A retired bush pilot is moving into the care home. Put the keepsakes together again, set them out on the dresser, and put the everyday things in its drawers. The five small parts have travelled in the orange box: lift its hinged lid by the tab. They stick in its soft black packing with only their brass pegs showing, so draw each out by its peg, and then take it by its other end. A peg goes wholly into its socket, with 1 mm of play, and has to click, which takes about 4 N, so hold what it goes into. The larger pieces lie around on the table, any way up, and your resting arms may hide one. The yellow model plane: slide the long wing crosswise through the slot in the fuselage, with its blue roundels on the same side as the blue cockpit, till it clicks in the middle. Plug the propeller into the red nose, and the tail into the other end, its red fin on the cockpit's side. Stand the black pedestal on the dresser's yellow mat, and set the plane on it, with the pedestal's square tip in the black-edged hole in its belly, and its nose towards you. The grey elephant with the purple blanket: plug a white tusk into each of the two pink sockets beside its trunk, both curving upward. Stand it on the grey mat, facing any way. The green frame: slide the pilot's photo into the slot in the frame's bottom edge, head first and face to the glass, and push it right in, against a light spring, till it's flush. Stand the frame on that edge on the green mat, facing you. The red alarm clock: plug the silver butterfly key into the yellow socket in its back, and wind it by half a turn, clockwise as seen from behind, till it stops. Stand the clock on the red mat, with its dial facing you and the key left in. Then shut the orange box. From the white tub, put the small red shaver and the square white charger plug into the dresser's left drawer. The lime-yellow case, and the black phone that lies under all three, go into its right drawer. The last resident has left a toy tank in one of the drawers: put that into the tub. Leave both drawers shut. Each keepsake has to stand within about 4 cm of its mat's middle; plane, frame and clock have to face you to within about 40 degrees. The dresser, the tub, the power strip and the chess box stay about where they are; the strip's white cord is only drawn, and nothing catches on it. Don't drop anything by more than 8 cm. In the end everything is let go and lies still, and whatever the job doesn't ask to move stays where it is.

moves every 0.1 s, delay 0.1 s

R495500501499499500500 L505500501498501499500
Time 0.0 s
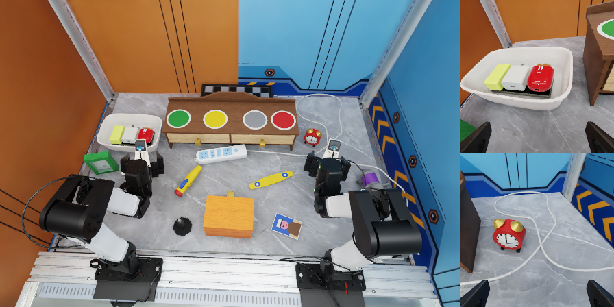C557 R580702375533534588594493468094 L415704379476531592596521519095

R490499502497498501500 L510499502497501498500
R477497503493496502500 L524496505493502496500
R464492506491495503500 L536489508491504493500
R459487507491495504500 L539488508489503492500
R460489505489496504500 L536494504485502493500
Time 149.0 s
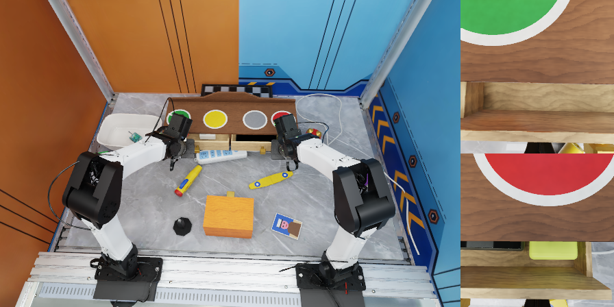C557 R542708385503586551600499497002 L451709387500586552600502498002

R498492522506500500500 L505487522505501498500
R498493520506500500500 L505487520505501498500
R498493520506500500500 L505487520505501498500
R498493521506501500500 L505487520505501498500
R498493520505501501500 L505487519505501497500
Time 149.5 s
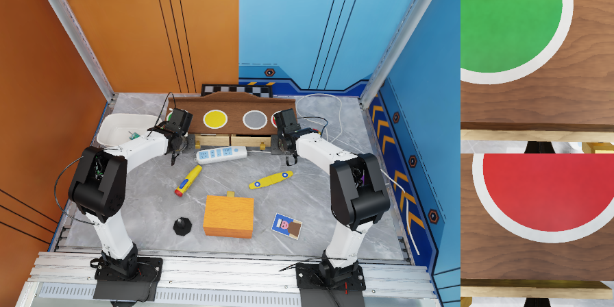C557 R541707389503586552600498497002 L452709392500585552600502498002

R499493518505501501500 L505487517505501497500
R499493516505501501500 L504487515505501497500
R499493513506501500500 L504487513505500498500
R499493512506501500500 L504487512505500498500
R499493512506501500500 L504487512505500498500
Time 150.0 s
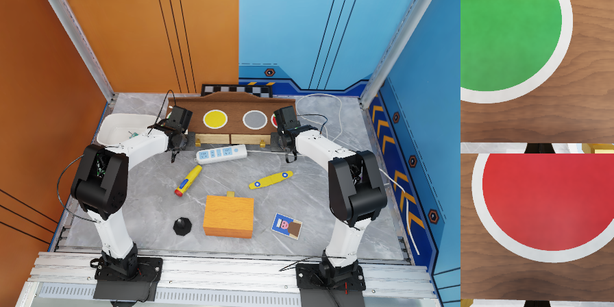C557 R541707391502586551600499497002 L452709394501585552600501497002

R499493512506501500500 L504487512505500498500
R499493512506501500500 L505487512505500498500
R499493512506501500500 L504487512505500498500
R499493512506501500500 L504487511505500498500
R499493512506501500500 L504487511505500498500
R499494511505500500500 L504487511505500498500
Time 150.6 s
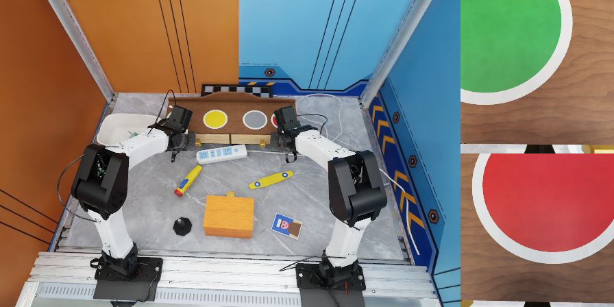C557 R541707392502585552600499497002 L452709394500586552600501497002

R500494509504500500500 L504487511505500498500
R500494508504500500500 L504487511505500498500
R499494508504501500500 L504487511505500498500
R500494508504501500500 L504489510505500498500
R500494508504501500500 L503491508504500498500
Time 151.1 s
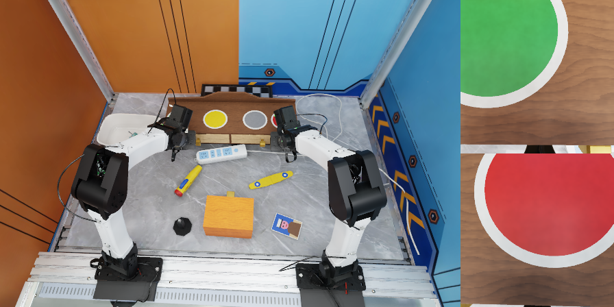C557 R541707392502585552600499498002 L452708395501585552600501497002

R500494508504501500500 L503492508504500499500
R500494508504501500500 L503492508504500499500
R500494508504501500500 L503492508504500498500
R500494508504501500500 L503492508504500498500
R500494508504501500500 L503492508504500498500
R500494508504501500500 L503492508504500498500
R500494508504501500500 L503492508504500499500
R500494508504501500500 L503492508504500499500
R499494508504501500500 L503492508504500499500
R499494508504501500500 L503493508504500499500
R500495508504501500500 L503492508504500498500
R500494508504501501500 L503493509504500498500
R500494508504501501500 L503493510504500499500
R499495508504501501500 L503493513504500499500
R499495508504501501500 L503493516505500498500
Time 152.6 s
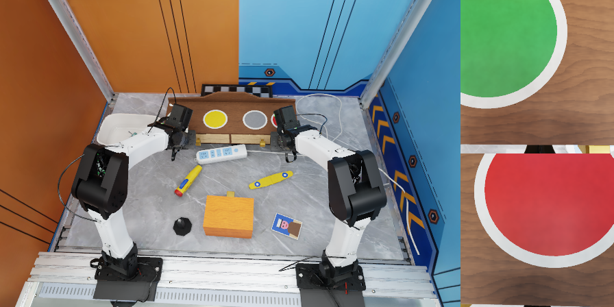C557 R541707392502585552600499498002 L452708395501586552600501497002

R500494508504501501500 L503493516505500498500
R500494508504501500500 L503493516506500498500
R499494508504501501500 L503493516507500498500
R499494508504501501500 L503493516507500498500
R500494508504501501500 L503493516507500498500
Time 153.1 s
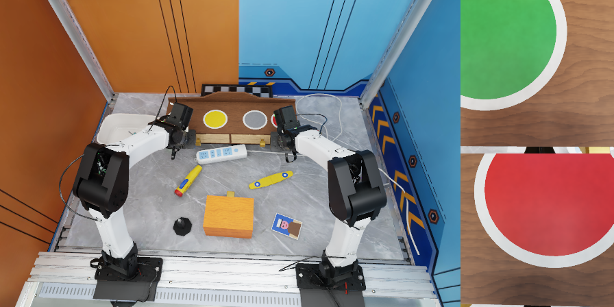C557 R541707392502585552600499498002 L452708395500587550600502496002

R499494508504501500500 L503493516507499498500
R499494508504501500500 L503493516507499497500
R500494508504501501500 L503493516507499497500
R500495508504501501500 L503493516507499498500
R499494508504501501500 L503493516507499498500
R499494508504501501500 L503493516507499497500
R500494504504501501500 L503492513507499498500
R500493501504501501500 L502492509506499498500
R500491486502500500500 L502490494505499498500
R500489472 L501487480503500499500
R501489472 L501488480
R501491467498500500500 L499488469499502500540
R500497466495500500500 L498492460496505501540
R502505466493500500500 L495499453494512501535
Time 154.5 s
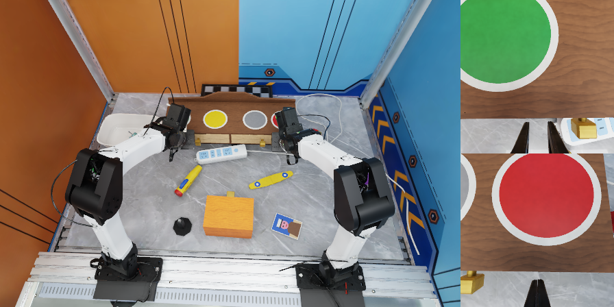C557 R542702389503581558600499497002 L452703392503584554600500495030

R503508469492500500500 L495500452493519500514
R503509474492500500500 L496502455493525500507
R503510476492500499500 L495503458493528499500
R503510476492500499500 L495505457494530499500
R503510476492500499500 L497506455494531499500
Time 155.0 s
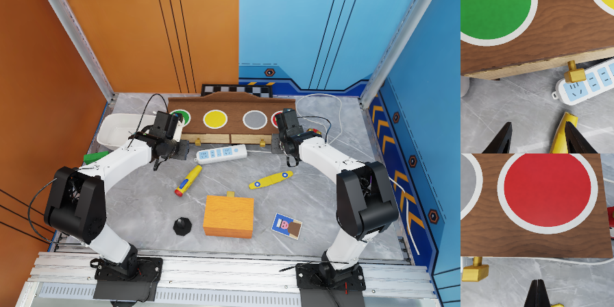C557 R541701387503581559600499497002 L450701381513585551597499477054

R503510476492500499500 L499507454495532499500
R503510475492500499500 L500507453495533498500
R503510476492499499500 L500508452496533497500
R502509478492499499500 L501508450496533497500
R502507482493499500500 L502507448496534496500
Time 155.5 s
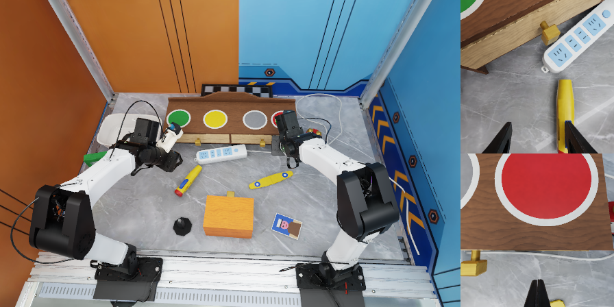C557 R541702386503582557600499497002 L446700370532585542582498443054

R502507482494499500500 L503507447496534495500
R501506483494499500500 L504507445496534494500
R502506483494499500500 L505508443496533493500
R501506483494499500500 L506507441496533493500
R501506483494499500500 L506507439497533492500
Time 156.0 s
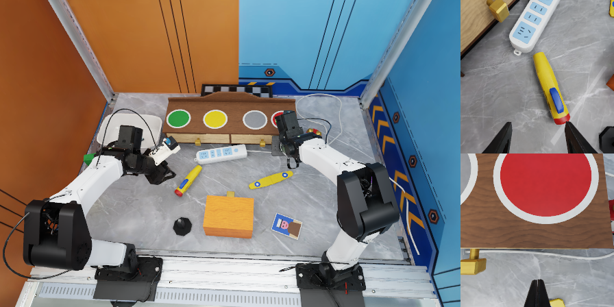C557 R541702385503582557600499497002 L443700358547583530557497418054

R501506483494499500500 L507507437497533491500
R501506483494499500500 L507507436497533491500
R501506483494499500500 L508506435498533490500
R501506485495499500500 L508505434498533490500
R500505490496500500500 L508504433498533489500
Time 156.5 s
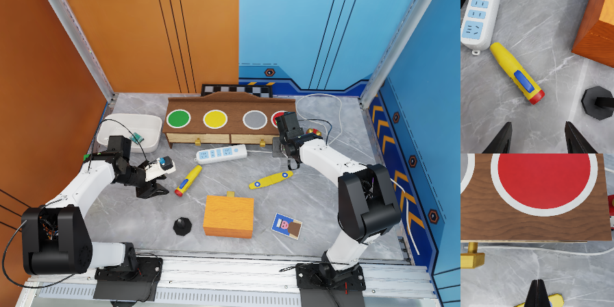C557 R542702383503583555600498497002 L440702345558581514525499403054

R499504494 L509502434497531488500
R499503497 L510500445496524489500
R499502498 L513501448495520489500
R500502499 L515502452494517489500
L515503453493515490500
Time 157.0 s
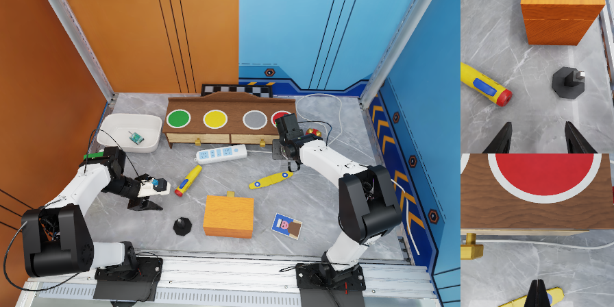C557 R542703382503585553600498497002 L439704332563578499493504400054

L516503461492510491500
L517503467492506492500
L518503471491503492500
L518503475491502493500
L517502478492501493500
